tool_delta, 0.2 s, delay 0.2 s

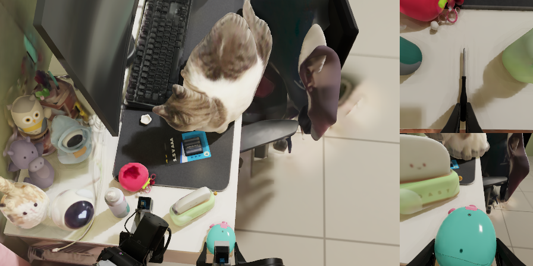R 50 1205 277, 1 32 95, 100 0 -1, 69. L -129 1203 304, 4 86 51, 100 1 -9, 9. Camera 1219, 0 90 44, 100 0 0

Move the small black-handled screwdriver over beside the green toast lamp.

R500500500500500500496 L499501500499498500513
